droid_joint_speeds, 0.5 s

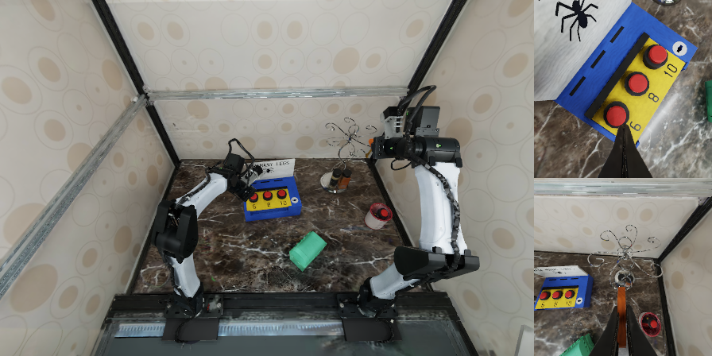R joints -6 90 121 -68 -8 -6, 396 -318 420, 78 7 -62, 8 -100 0, 9. L joints -19 106 85 -43 17 25, 404 112 143, 30 -41 -86, -75 -66 5, 0. Camera -135 40 883, 65 1 -76, 0 -100 -1

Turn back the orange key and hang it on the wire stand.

[0.00, 0.00, 0.00, -0.01, -0.01, 0.00, 1.00, 0.00, 0.00, 0.00, -0.01, 0.00, 0.00, 1.00]
